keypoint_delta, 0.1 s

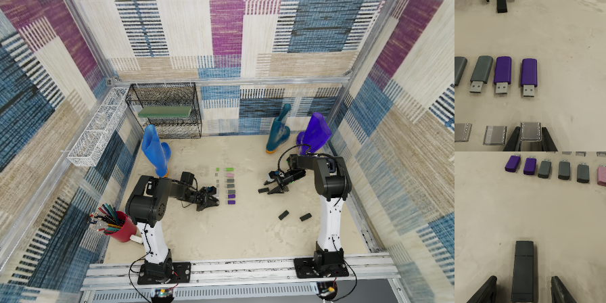R 196 880 481, -81 56 -18, -22 -1 98, 50. L -67 883 406, 84 54 2, 3 -1 -100, 17. Camera 896, -1 77 64, 100 1 0

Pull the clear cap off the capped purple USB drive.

R496514496497494501500497493 L496501503504494511505494486
